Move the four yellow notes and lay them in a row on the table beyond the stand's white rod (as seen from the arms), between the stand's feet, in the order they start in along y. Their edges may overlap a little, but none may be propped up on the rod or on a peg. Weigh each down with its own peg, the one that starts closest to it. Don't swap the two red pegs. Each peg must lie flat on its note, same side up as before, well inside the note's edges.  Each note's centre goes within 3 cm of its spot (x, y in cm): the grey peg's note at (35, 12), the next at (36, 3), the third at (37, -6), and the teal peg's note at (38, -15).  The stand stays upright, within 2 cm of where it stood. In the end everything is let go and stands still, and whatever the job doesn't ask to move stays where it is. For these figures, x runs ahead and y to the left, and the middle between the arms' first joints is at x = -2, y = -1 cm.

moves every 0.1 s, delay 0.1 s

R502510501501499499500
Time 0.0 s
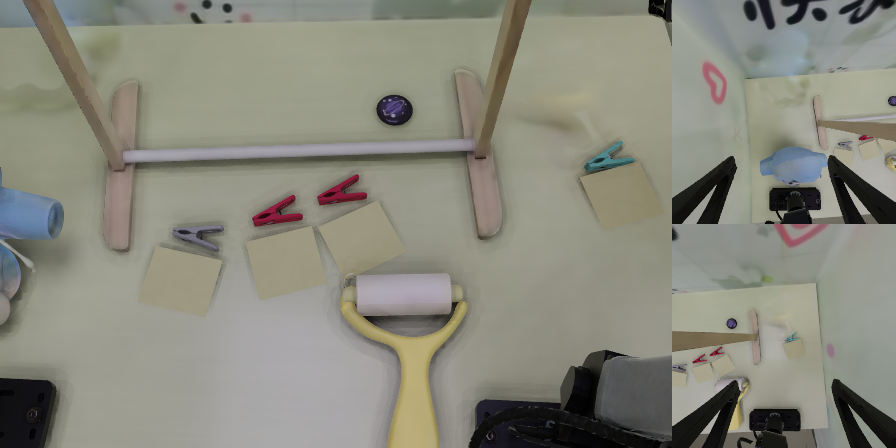C566 R574604340500589545600502496093 L397600348502587549600501495093

R503521502502498498500
R505531502503497498500
R506531504506495498500
R508530507508494498500
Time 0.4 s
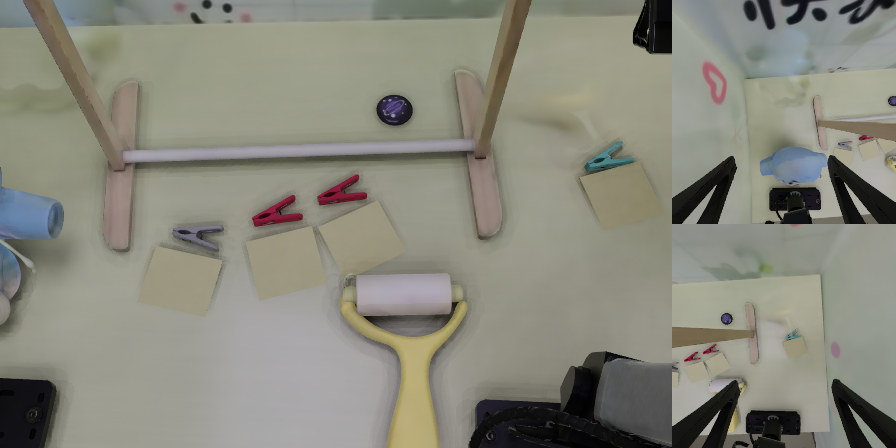C566 R574614340500591542600501498093 L397600348502587549600501495093

R507531509510493498500
R506532511510492499500
R506533512511491499500
R505520512510492499500
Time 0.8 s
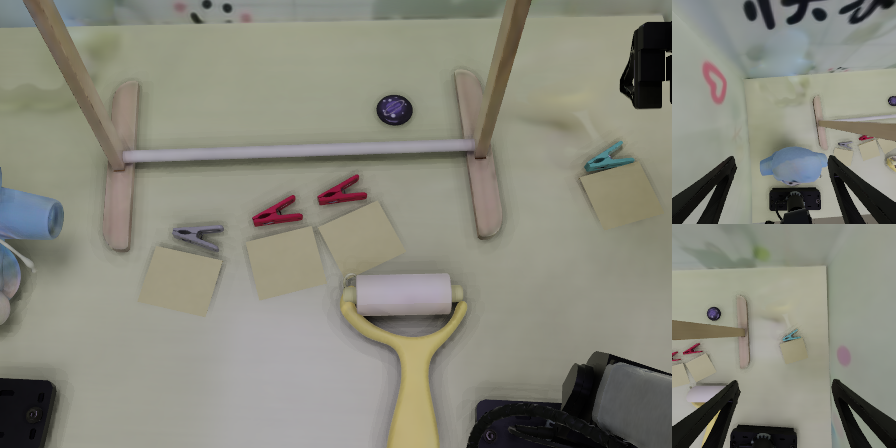C566 R577628339498590544600501502093 L397600348502587549600501495093

R504520512510492499500
R504522513511492499500
R503522509509493499500
R503525509509492499500
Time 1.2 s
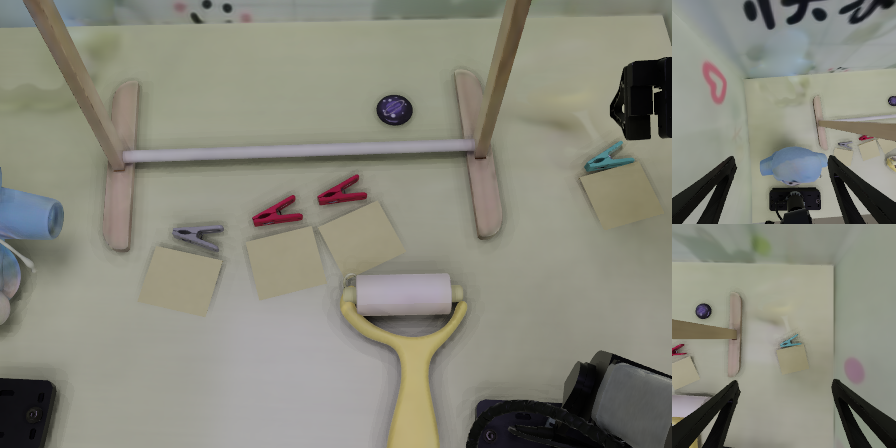C566 R578639341495588548600502507093 L397600348502587549600501495093

R504525511510492499500
R503522510509493500500
R503525510508493500500
R503528511509492500500
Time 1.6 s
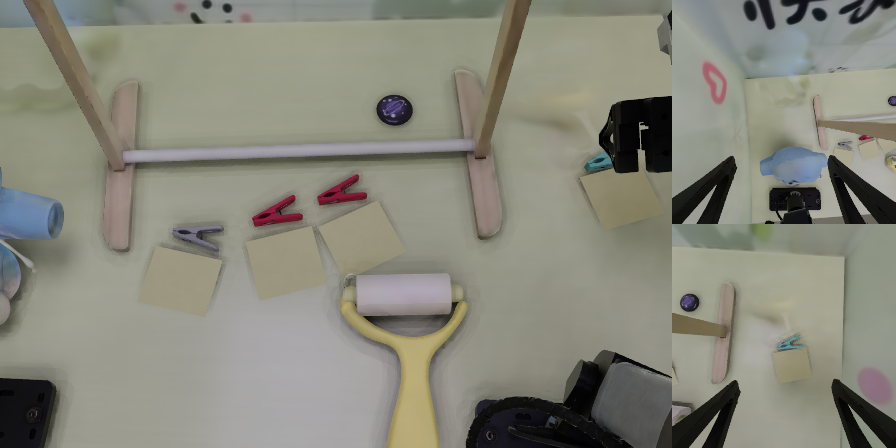C566 R580649341493586551599501512093 L397600348502587549600501495093

R502524509507493500500
R502524508506493500500
R503519511508493500500
R502521509507494501500
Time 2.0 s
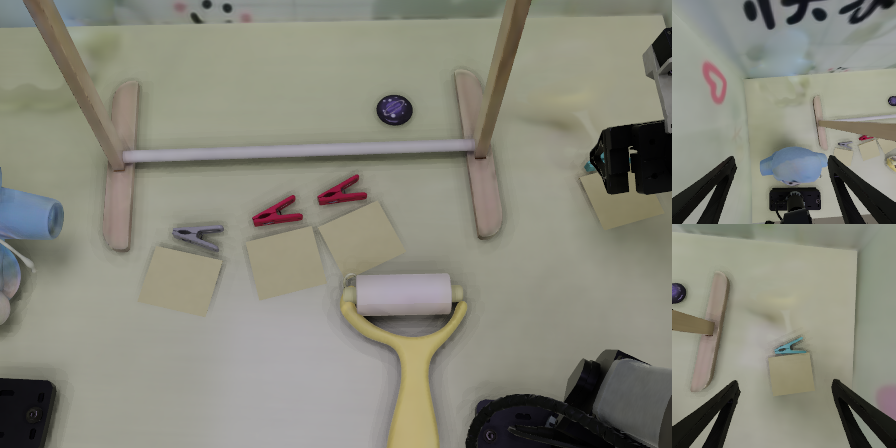C566 R580659342490584554598501517093 L397600348502587549600501495093

R501515506505495501500
R500510507505495500500
R500508506505496500500
R499511504504496501500
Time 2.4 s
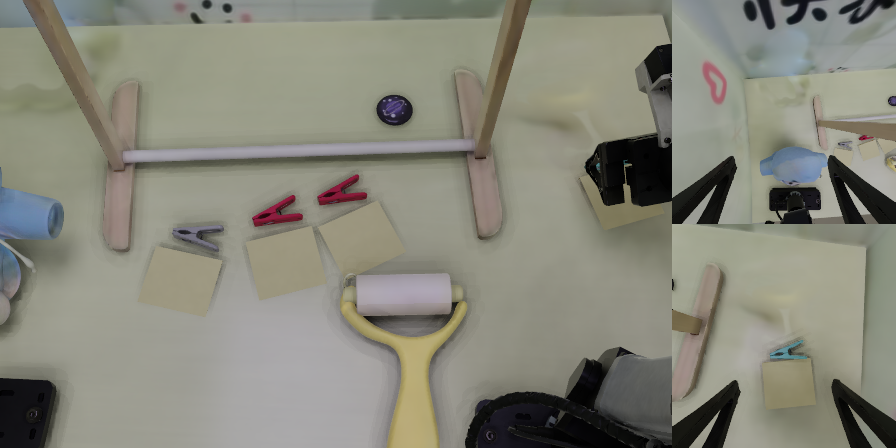C566 R581665343488582556598500521093 L397600348502587549600501495093

R498511502503497502500
R498509502503497502500
R498508502503497501500
R498508502502498501500
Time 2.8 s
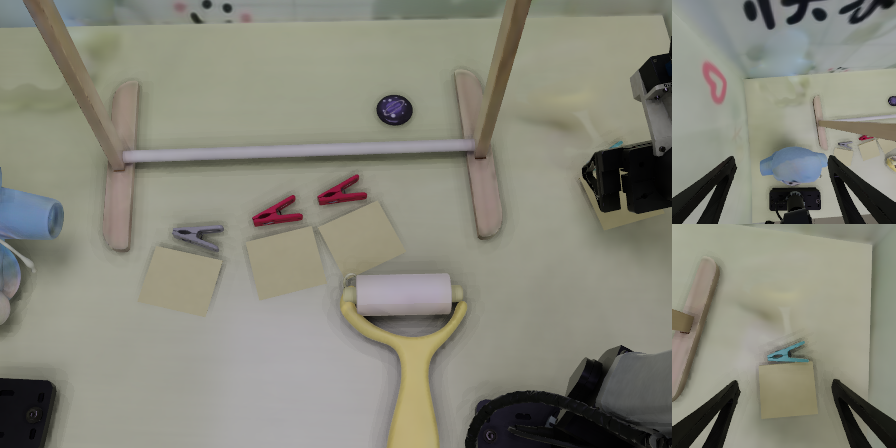C566 R582668344487581557598500522093 L397600348502587549600501495093

R498508501502498502500
R498505501502498502500
R498503501501498502500
R498501501
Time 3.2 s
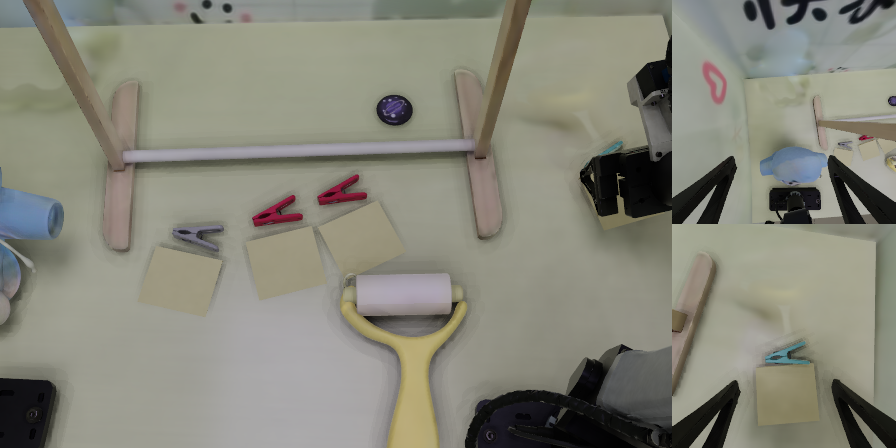C566 R582671344487580558597499523093 L397600348502587549600501495093

R497501500
R497501500
R497500500
R498500500
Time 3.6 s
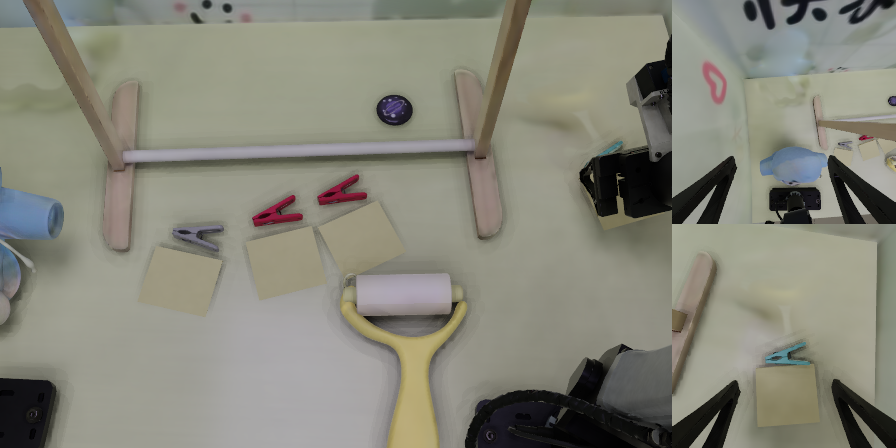C566 R582671344486580558597499523093 L397600348502587549600501495093

hold
hold
hold
hold
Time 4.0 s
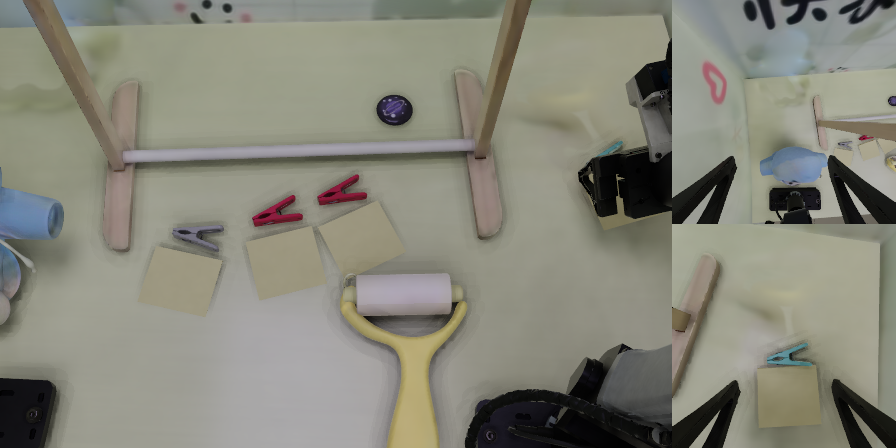C566 R581671344485580558597501524093 L397600348502587549600501495093

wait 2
R500503500
R499506501500498500500
R499509501
R499509502501497500500
R499508503502497500500
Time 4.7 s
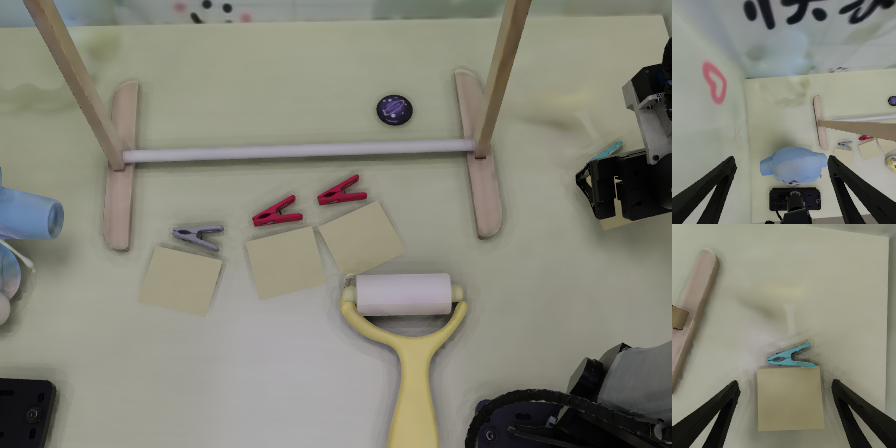C566 R581673344483580557597502526093 L397600348502587549600501495093

R499507502501497500500
R499508501
R499508501
R500508500
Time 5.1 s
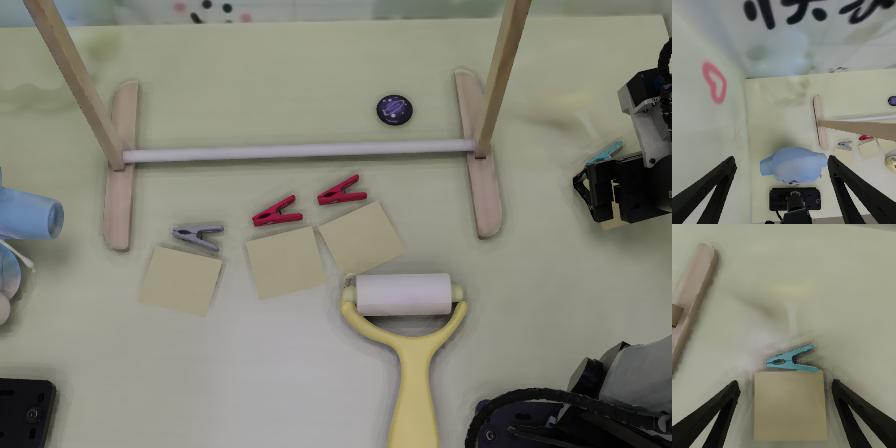C566 R581675345482580557596502528093 L397601348502587549600501495093

R500507500
R500505500
R499504500
R499504500
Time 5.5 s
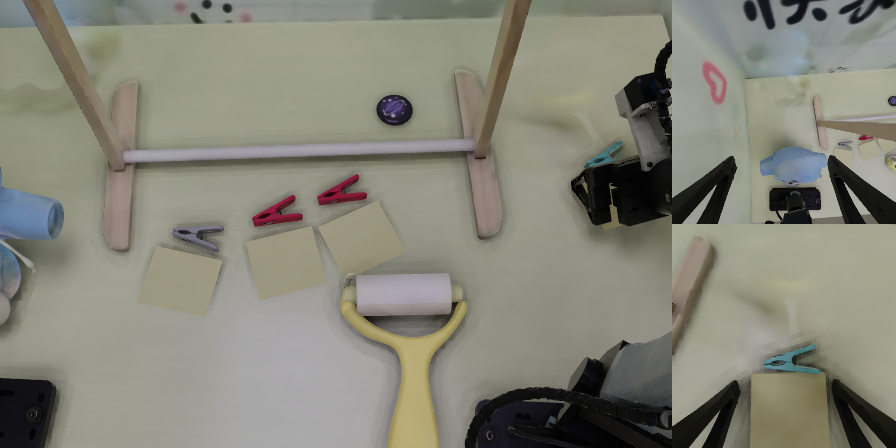C566 R581677345482580557596502528093 L397601348502587549600501495093

R499505499
R499505499
R498504499
R498504499
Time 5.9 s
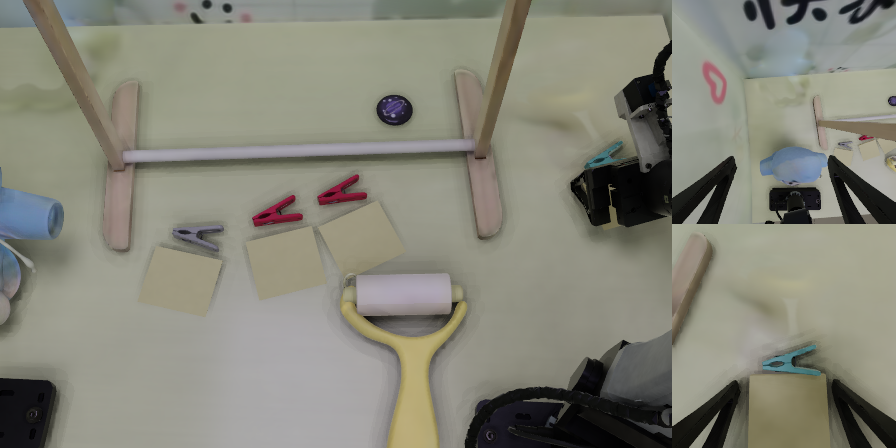C566 R581678345482580557596501528093 L397601348502587549600501495093

R498505498
R498506498
R500500500
R500500500500500500500
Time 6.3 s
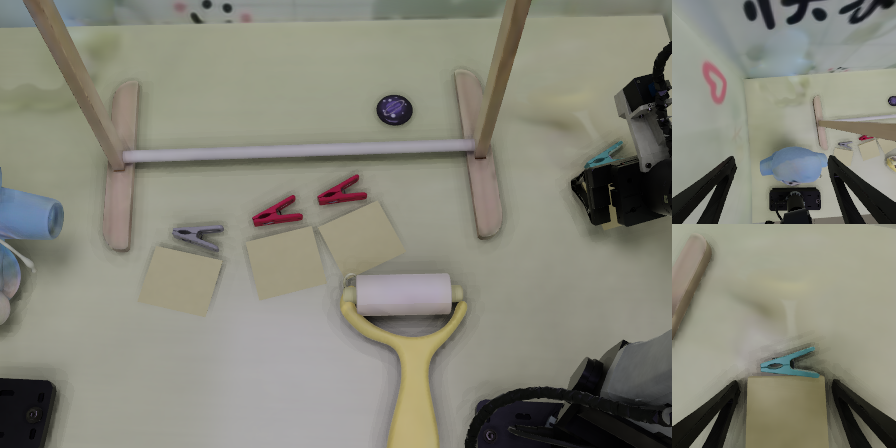C566 R581678346482579558596500529093 L397601348502587549600501495093

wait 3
R500499499
R500500499
R500499500
hold
hold
R500499500500500500495
R500499500500500500495
R500499500500500500494
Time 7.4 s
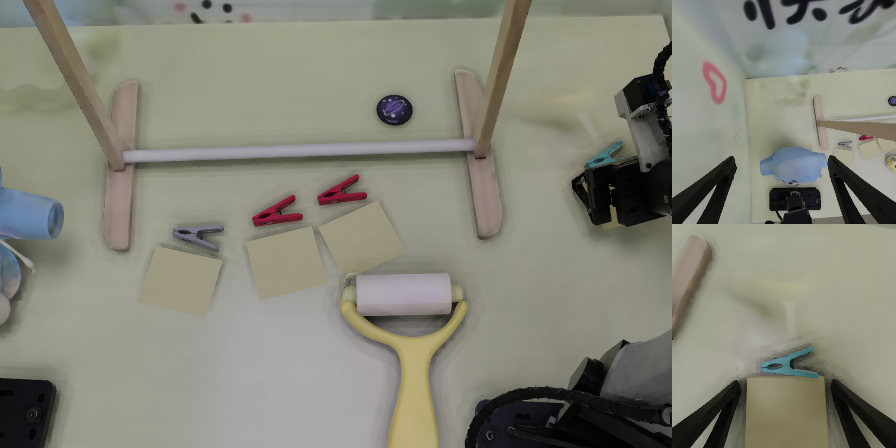C566 R581678346482579558596500529091 L397601348502587549600501495093

R500500500500500500494
R500500500500500500494
R500500500500500500494
R500500500500500500494
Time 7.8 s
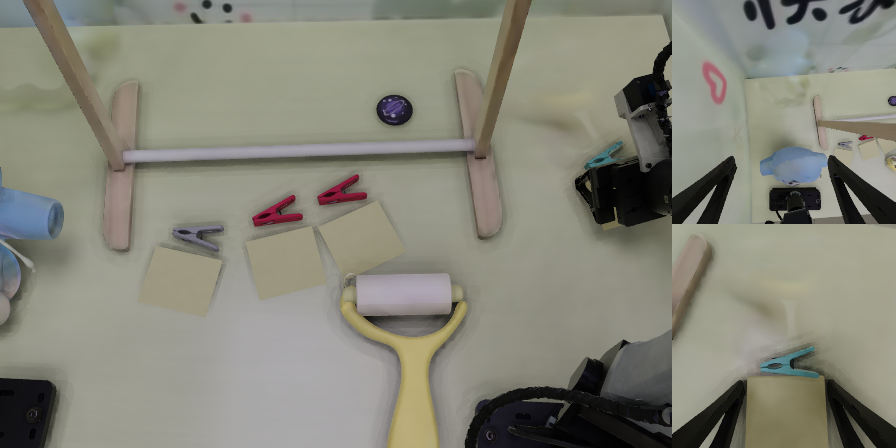C566 R581678346482579558596501529082 L397601348502587549600501495093

R500500500500500500494
R500500500500500500494
R500500500500500500494
R500500500500500500494
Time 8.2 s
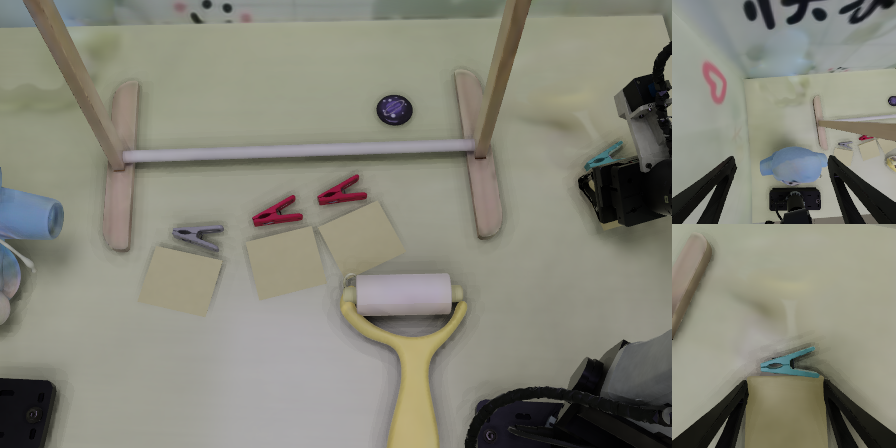C566 R581678346482579558596501529075 L397601348502587549600501495093

R500500500500500500494
R500499500500500500495
R500499500500500500507
hold
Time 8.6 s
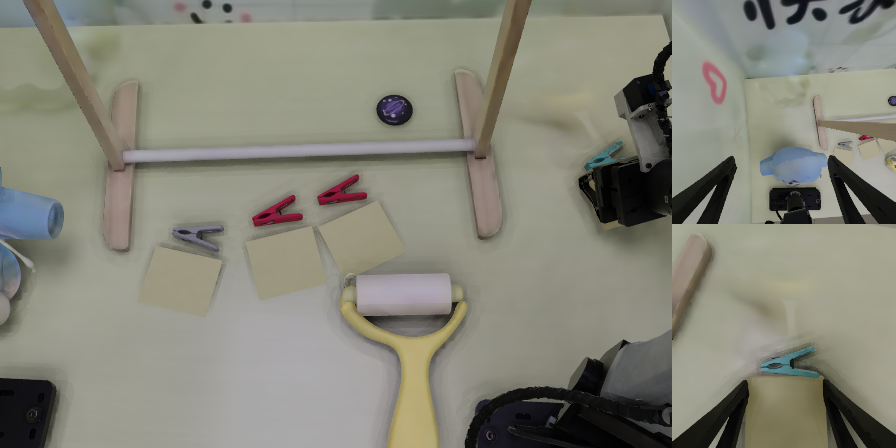C566 R581678346482579558596501529074 L397601348502587549600501495093

hold
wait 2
R500491499
R500481498
R499469498501506500500
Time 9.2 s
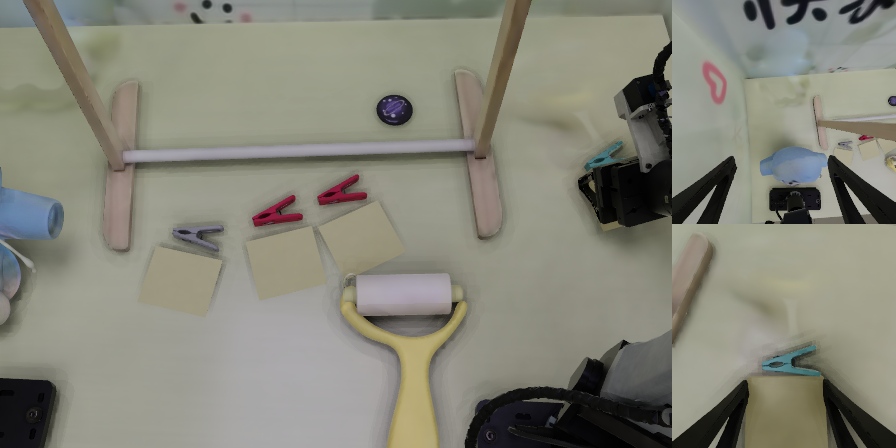C566 R581677345481580557596502529074 L397601348502587549600501495093

R498460499502511499500
R491461495501515500500
R485466491499517501500
R479477486497518501500
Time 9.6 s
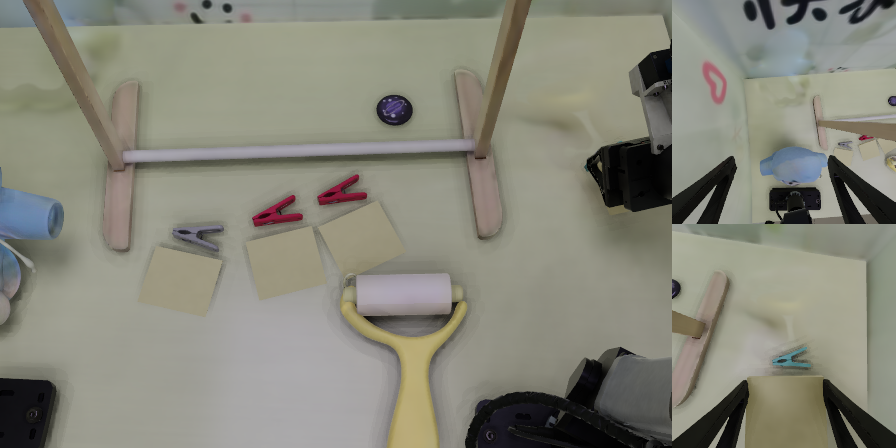C566 R578662344488577563598499520074 L397601348502587549600501495093

R477487482496518501500
R474498479496517502500
R475507477495517502500
R477510479496517501500
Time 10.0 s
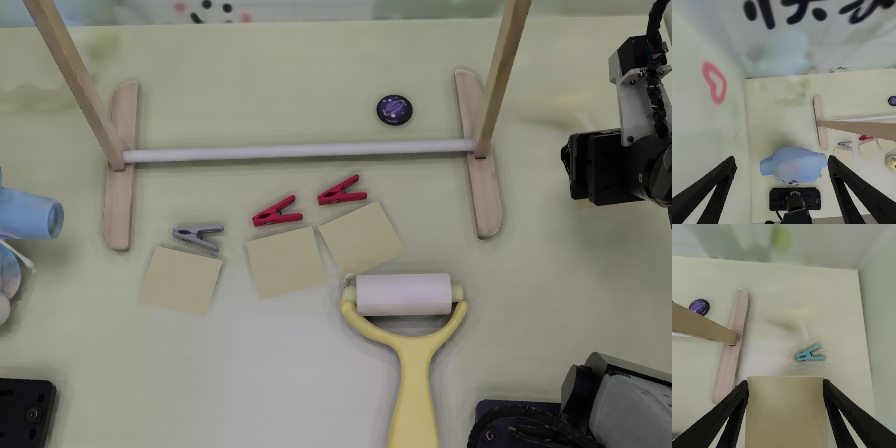C566 R568657340493577563599500512074 L397601348502587549600501495093

R479508482497516500500
R482506486499515499500
R484505488500515499500
R485505490500514499500
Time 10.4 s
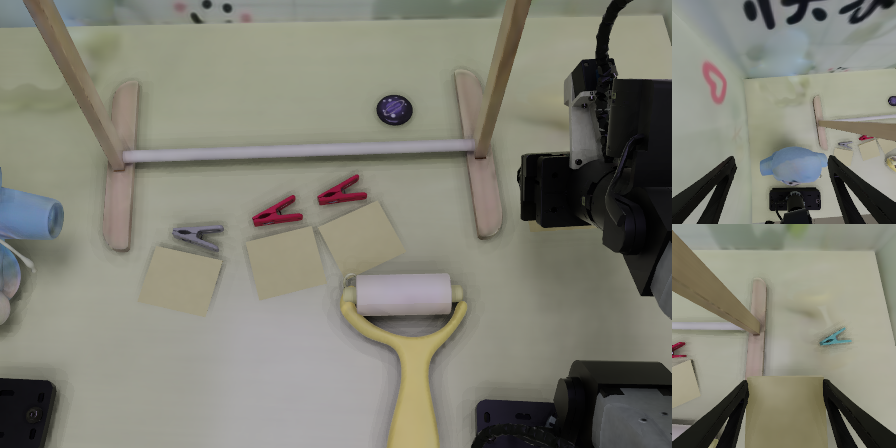C566 R557658334495579561600501506074 L397601348502587549600501495093

R486504491500514498500
R486503493501514498500
R485502495502513498500
R483500498503513498500
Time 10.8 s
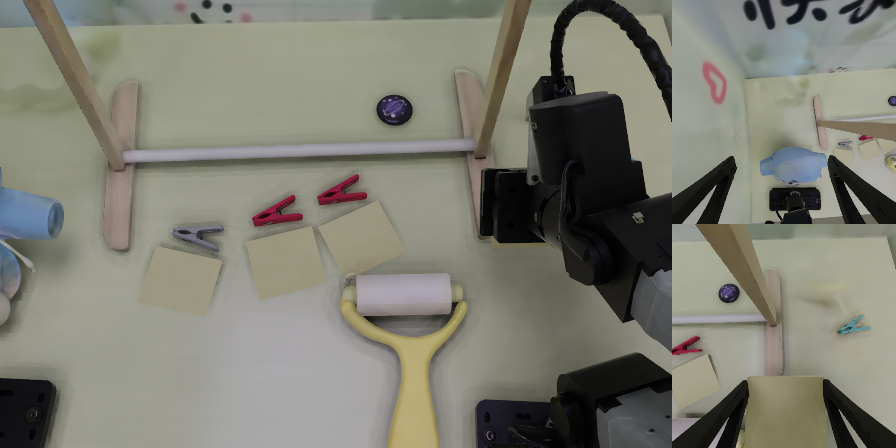C566 R548659330498580560600501502074 L397601348502587549600501495093

R481499501504513498500
R475495508505513499500
R470491514507513500500
R467489522508513500500
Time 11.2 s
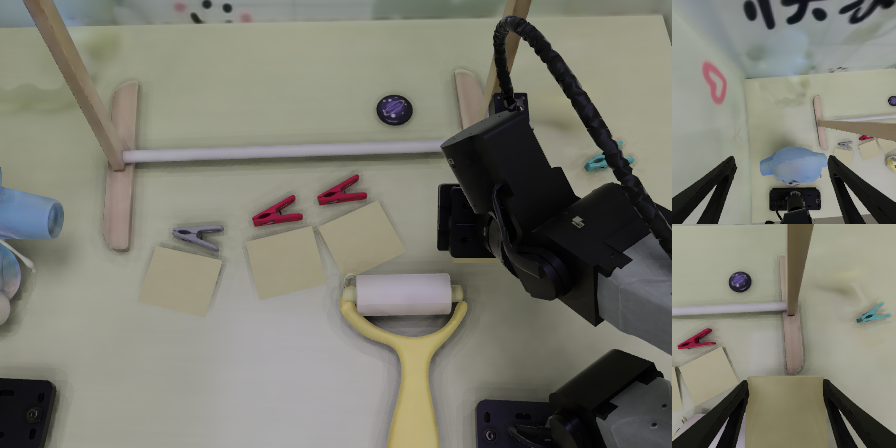C566 R538661327502582557600498499074 L397601348502587549600501495093

R466488527509512501500
R469488537509512501500
R472489542509511502500
R480490537509508502500
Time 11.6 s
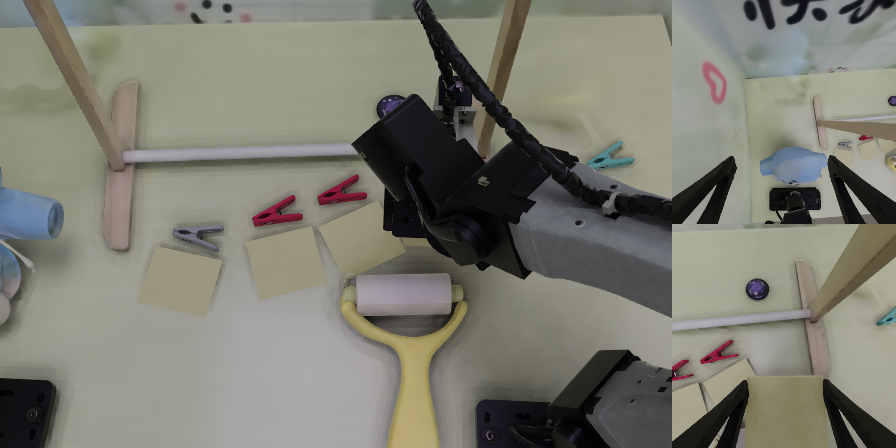C566 R527661332507582556600496493074 L397601348502587549600501495093

R484491539509507501500
R486491542508506500500
R486492546508506500500
R491493544508505500500
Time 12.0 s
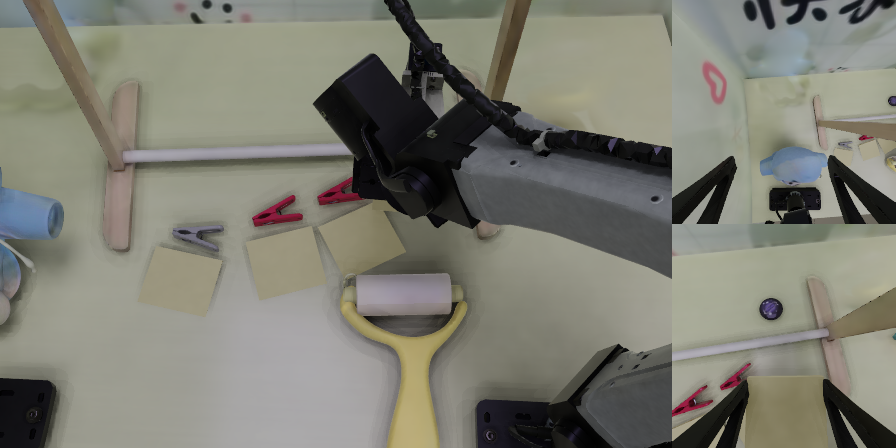C566 R521660342509582557599498488074 L397601348502587549600501495093

R496493538507504499500
R498494533506503499500
R498495529506503499500
R498496524505502499500
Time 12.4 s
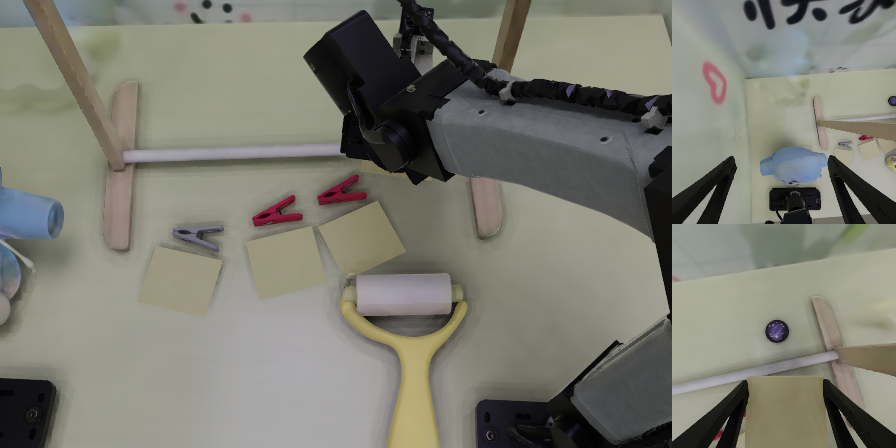C566 R519659352510580559599499484074 L397601348502587549600501495093

R498497521505501499500
R498497520505501499500
R497497519505501499500
R497497519504501499500
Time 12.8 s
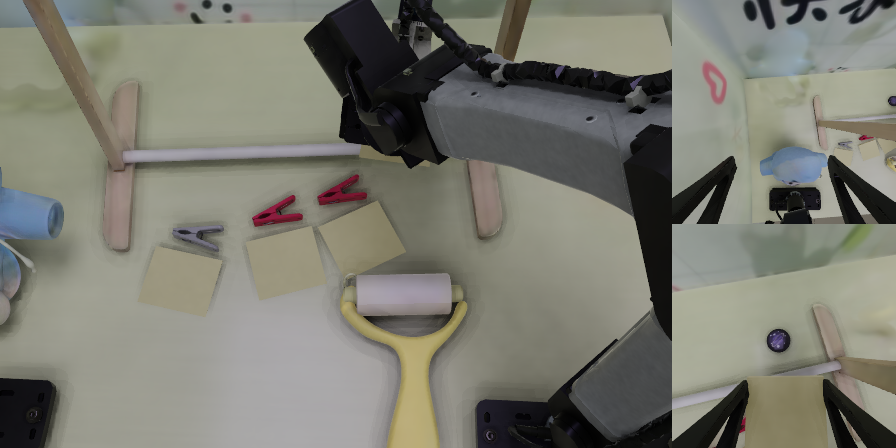C566 R519659355511580559599499483074 L397601348502587549600501495093

R497497519504501499500
R498498516504501499500
R499499513504501499500
R499499510504501499500
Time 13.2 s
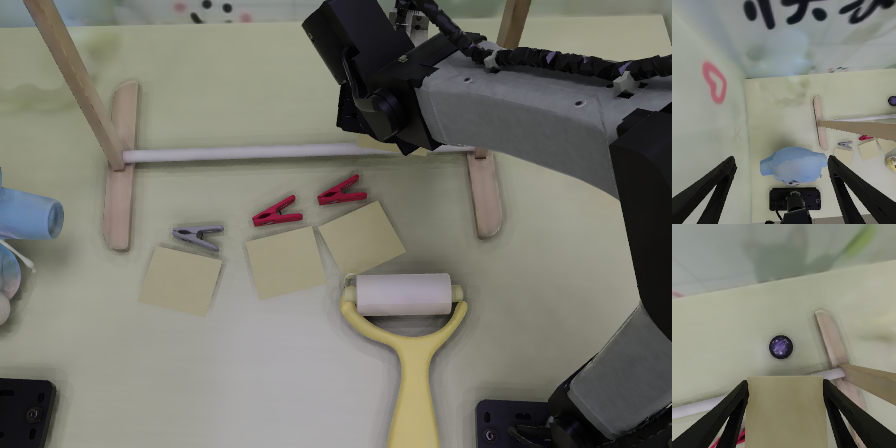C566 R518659358511580559598499483074 L397601348502587549600501495093

R499498510504501499500
R499498510504501499500
R499498510504501499500
R500498509504501499500
R501498507503501499500
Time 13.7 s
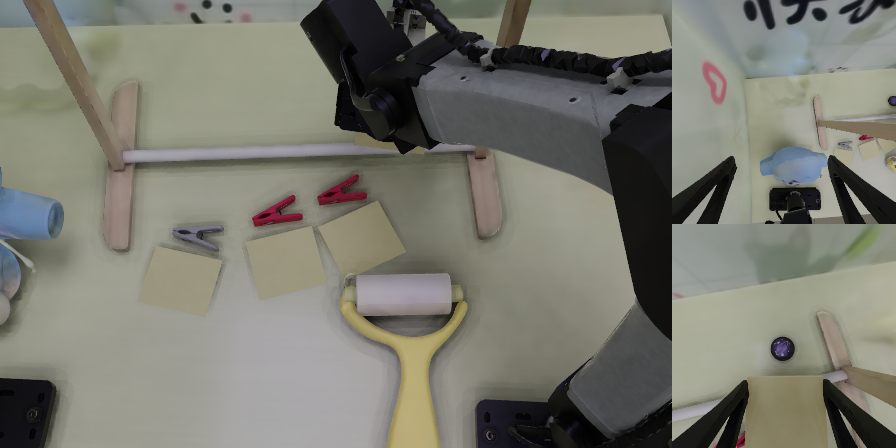C566 R518659359511579560599499483074 L397601348502587549600501495093

R502497504502501499500
R501498502
hold
hold
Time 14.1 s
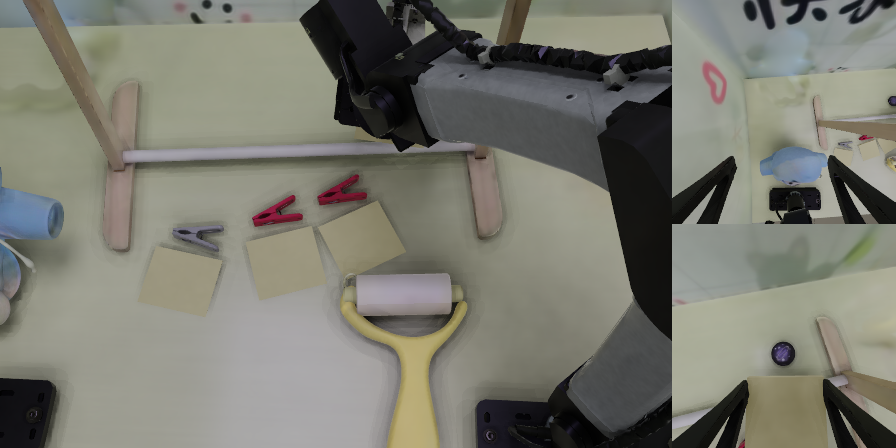C566 R518658361512577562598499482074 L397601348502587549600501495093

hold
hold
R502501514500502499500
R504501529500504499500
R506501534500505499500
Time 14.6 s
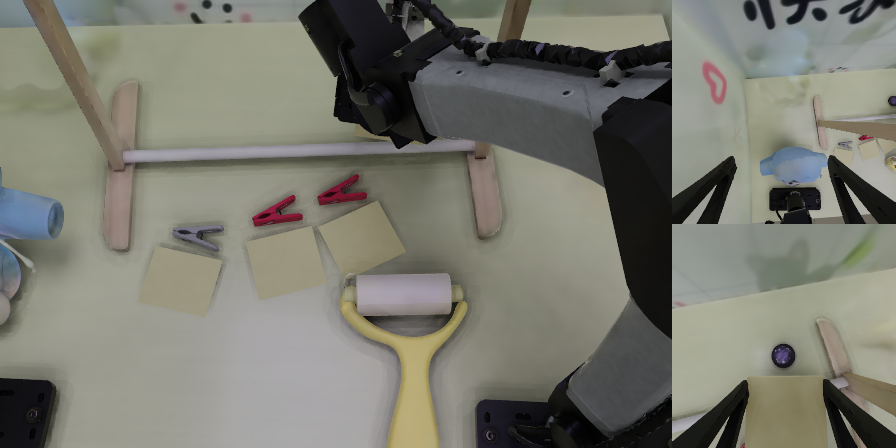C566 R518659363513577562598499481074 L397601348502587549600501495093

R510502536500506499500
R511502535500505499500
R509502528499504499500
R512508527499504499500
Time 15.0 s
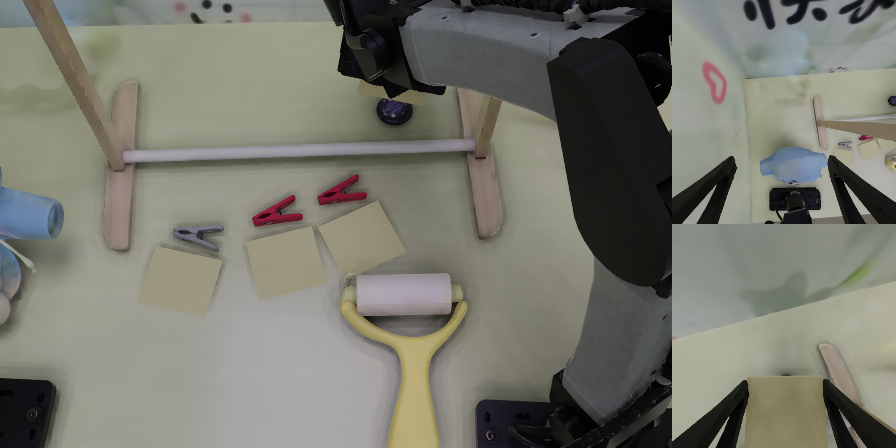C566 R520659377517576562597499474074 L397601348502587549600501495093

R514512528498504499500
R512513523498503499500
R510519519498503500500
R506521513
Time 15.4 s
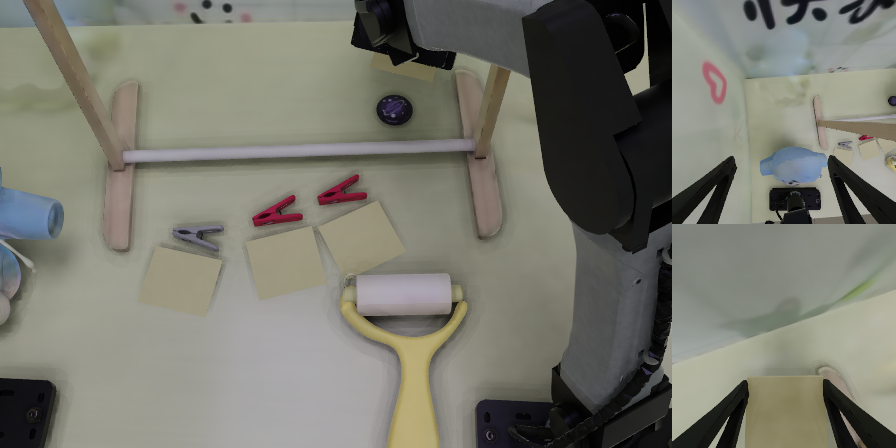C566 R525662386522576561595498468074 L397601348502587549600501495093

R503522512
R501521508
R498518505
R496516502
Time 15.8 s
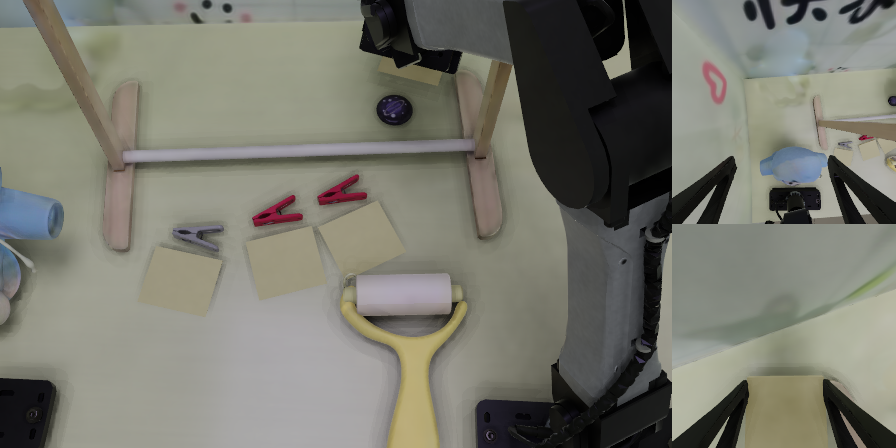C566 R527668389524577560594496467074 L397601348502587549600501495093

R496517499
R497517496
R498519494
R498519494
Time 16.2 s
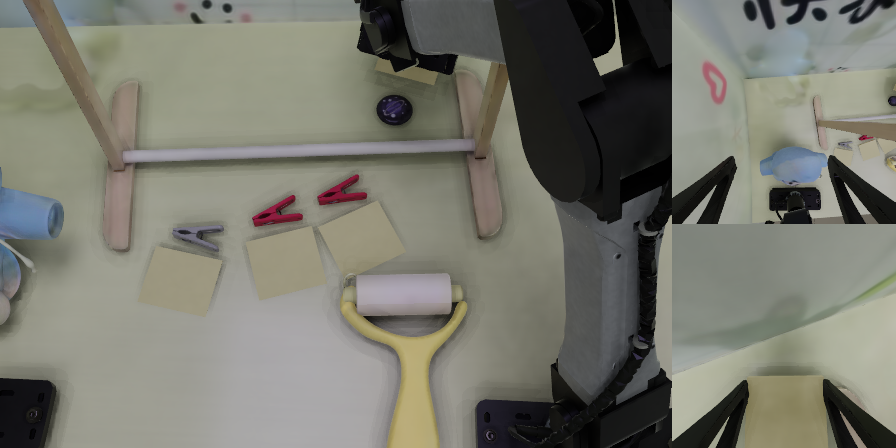C566 R526670391523575561594498467074 L397601348502587549600501495093

R499520494
R499519493
R499516493
R499513493
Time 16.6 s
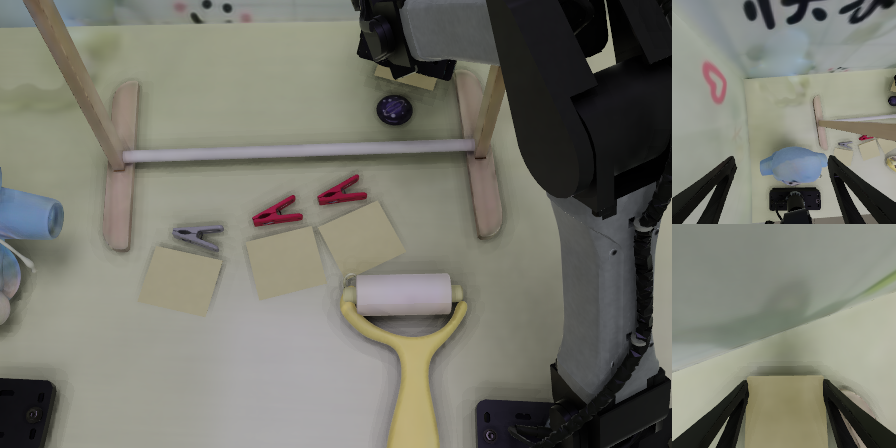C566 R526673391523575561594498467074 L397601348502587549600501495093

R498511494
R499511493
R499512493
R499512493
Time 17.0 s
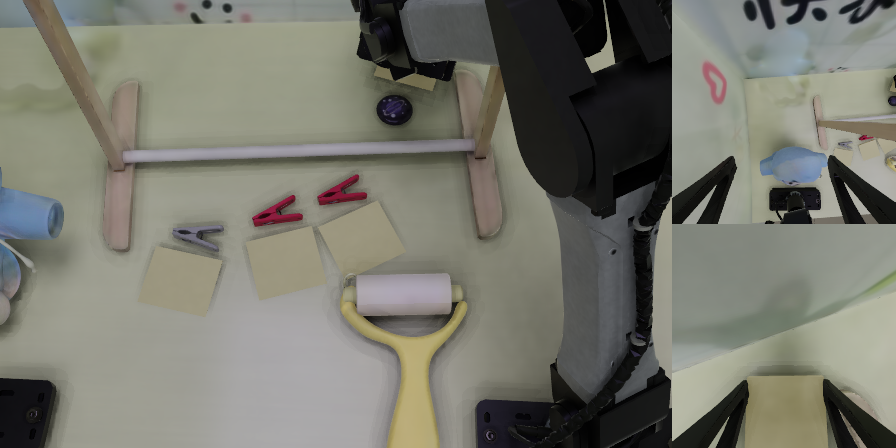C566 R526673391523575562594498467074 L397601348502587549600501495093

R499510494
R499506496
R499502498
hold
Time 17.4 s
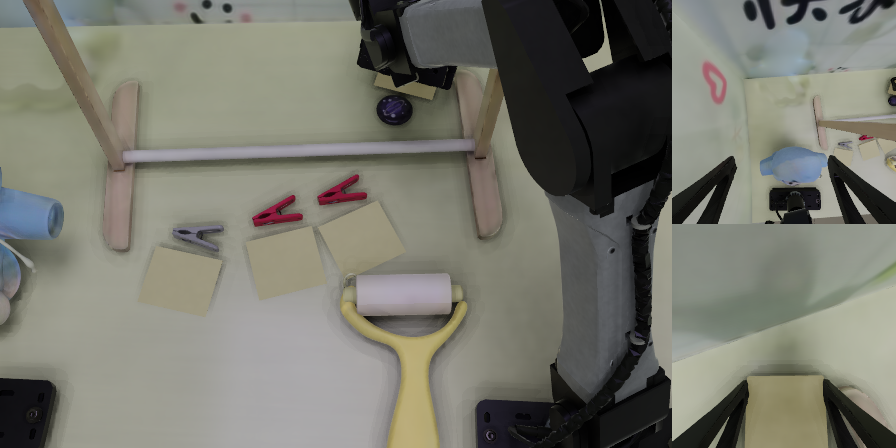C566 R526676389522577560595498468074 L397601348502587549600501495093

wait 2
R500501500501501500500
R500503501
R500504501
R500505501
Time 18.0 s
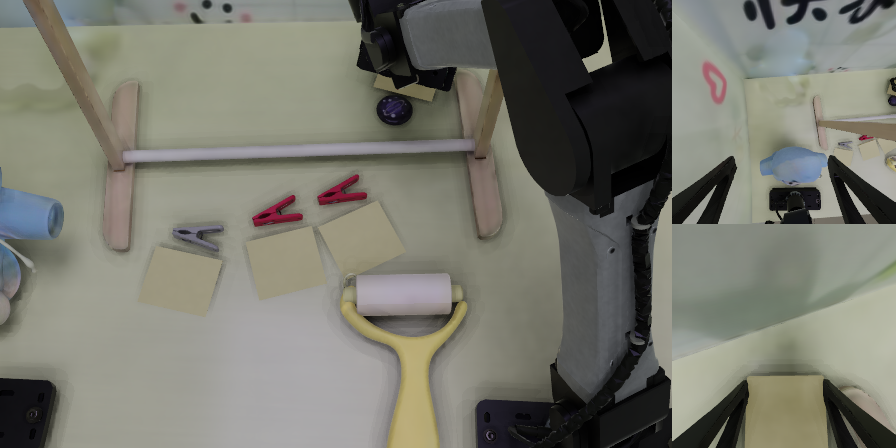C566 R526676389521577560595498468074 L397601348502587549600501495093

R501505500
R501505500
R500500500500500500500
hold
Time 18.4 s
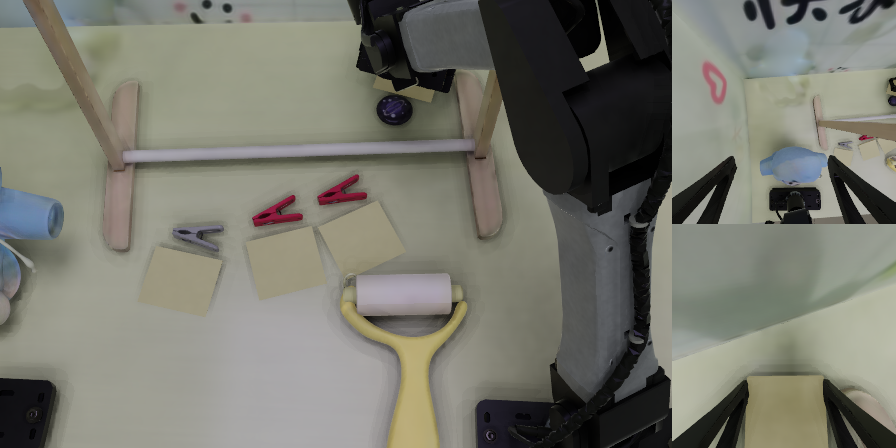C566 R526677389521577560595499468074 L397601348502587549600501495093

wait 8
R499500497
R498500495
R498500493
R498500490
R499500490
R498500488
R497499486
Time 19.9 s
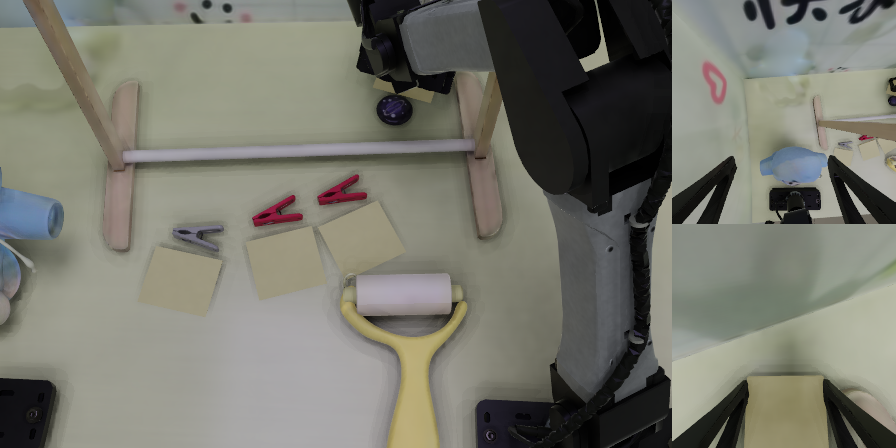C566 R526677389521576561595500468074 L397601348502587549600501495093

R497499485
R496499484
R497498486
R498498488
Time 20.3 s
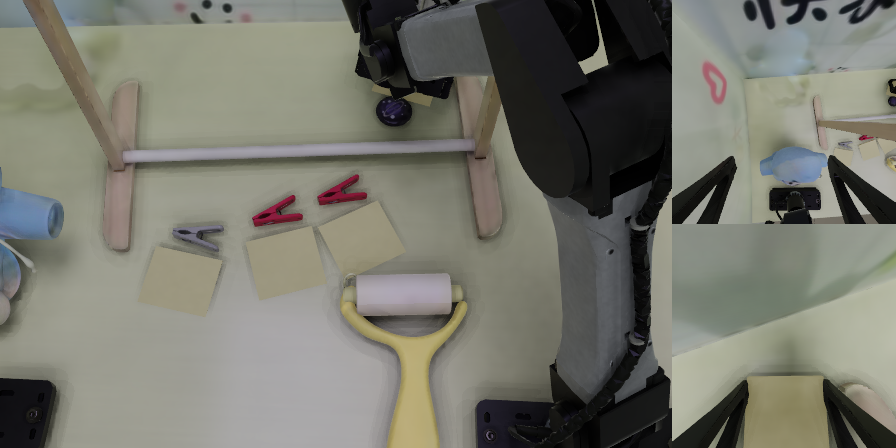C566 R525678388522576561595499467074 L397601348502587549600501495093

R498498489
R498498490
R498498490
R499498491
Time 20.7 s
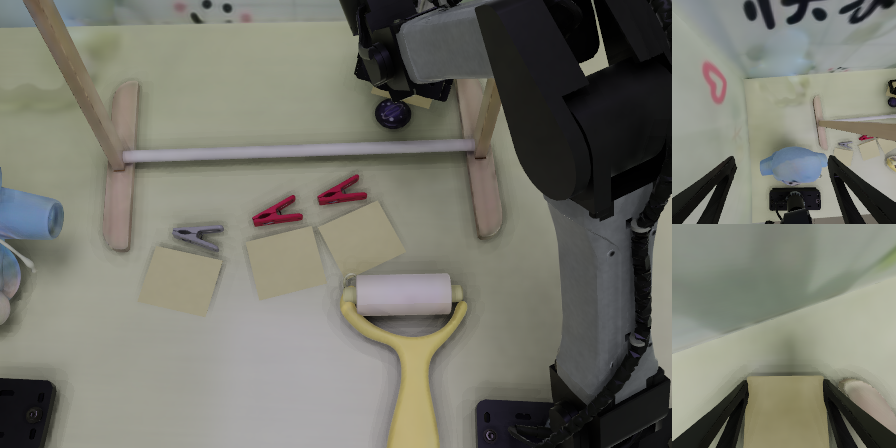C566 R525678387522576561595499467074 L397601348502587549600501495093

R499498494
R500499498
hold
R500499501
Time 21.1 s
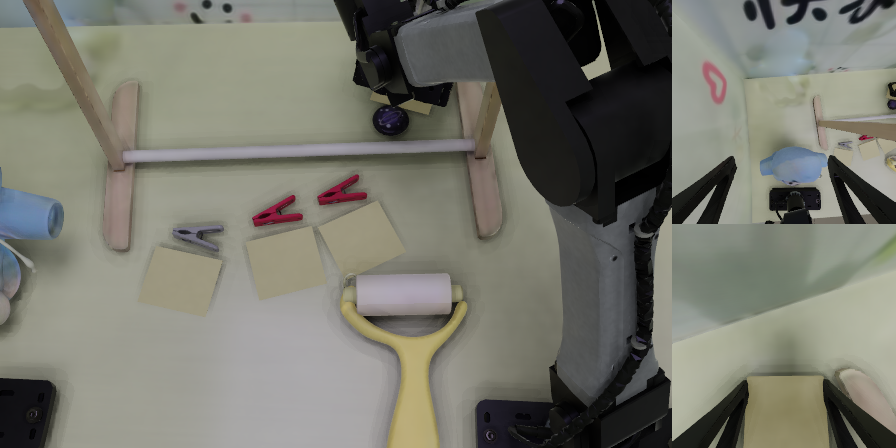C566 R525678385522577560595498468074 L397601348502587549600501495093

hold
R500498502
R500499501
R500499501
R500498501
R500498501
R500499501
hold
R500499502
R500499502
R500499502
R500499502
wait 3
R499499501501500500514
R499499501501500500514
R500499501501500500509
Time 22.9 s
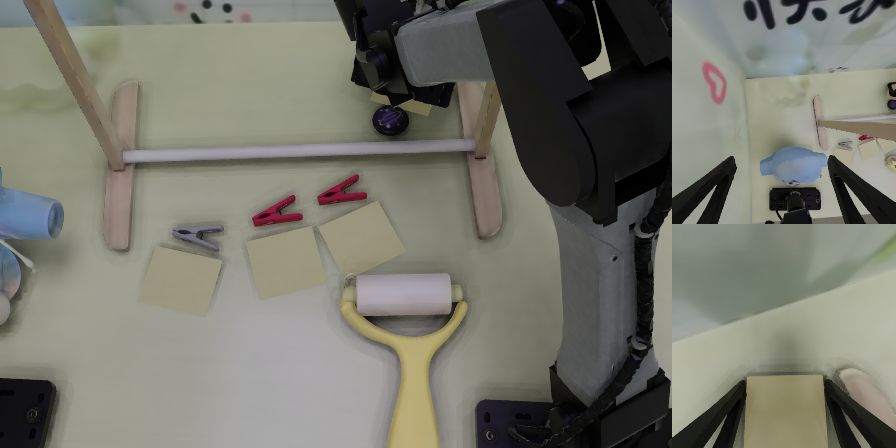C566 R525678384522577560595498468083 L397601348502587549600501495093

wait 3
R500490501
R500482501
R499468500502500499500
R498455499504500499500
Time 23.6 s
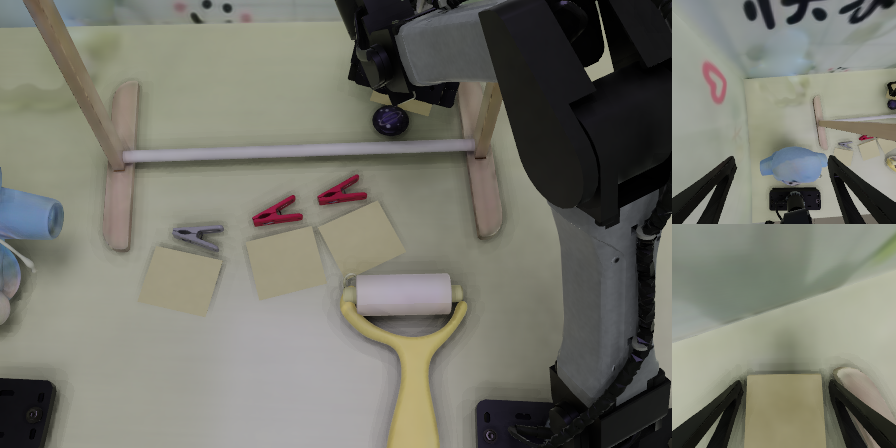C566 R525676384522577559595498468087 L397601348502587549600501495093

R491449486506499498500
R483448472508499497500
R482465460507500496495
R488485454504502496495
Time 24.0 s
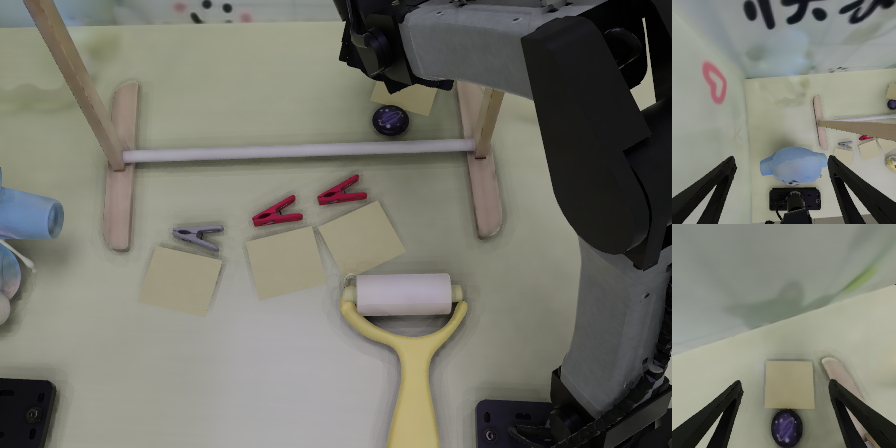C566 R520661379519573566596501471087 L397601348502587549600501495093

R496500454502504496495
R503504469501505496500
R505500470502506497495
R505496468502507498500
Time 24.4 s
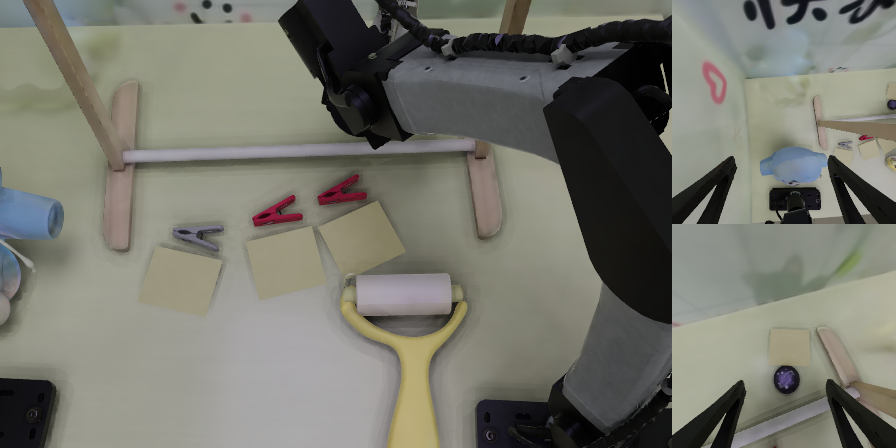C566 R517660366520572567596499472081 L397601348502587549600501495093

R507496459502507498500
R505496469502505498500
R513498469501507498500
R519500468500508498500
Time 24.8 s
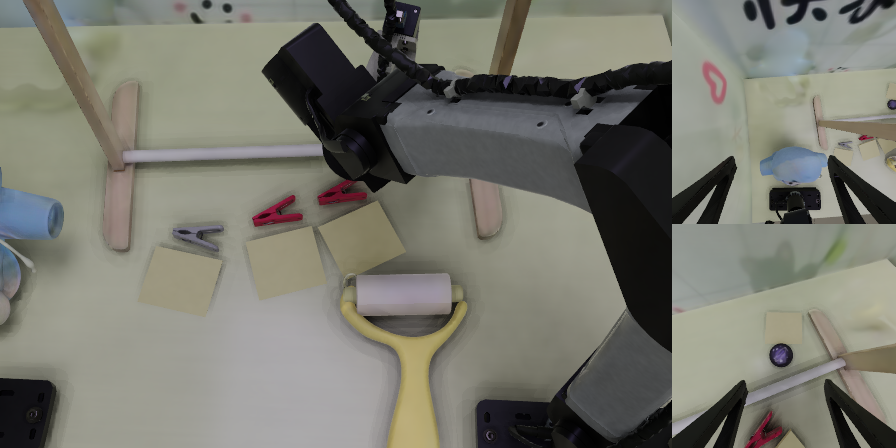C566 R516659355521571567596499470078 L397601348502587549600501495093

R524501460499509498500
R518499470500507498500
R523498472499508498495
R530500472499510498495
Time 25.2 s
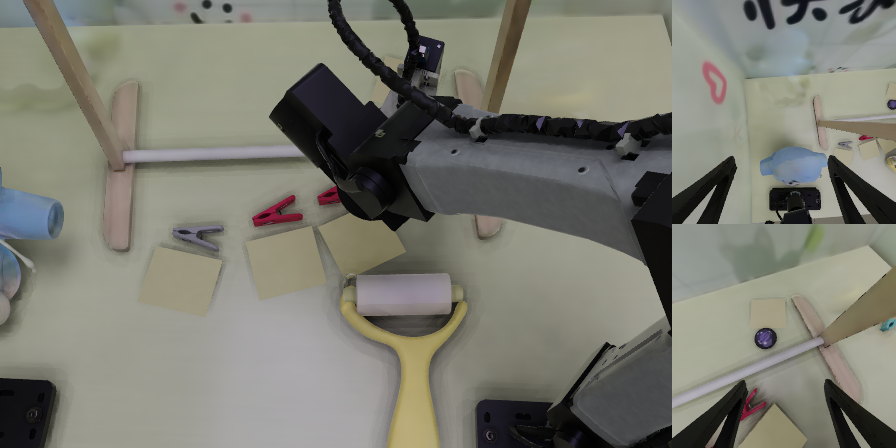C566 R521659345524572565594500465077 L397601348502587549600501495093

R537501466498511498495
R528500474498508497500
R531499478498509497495
R536500479497510497500
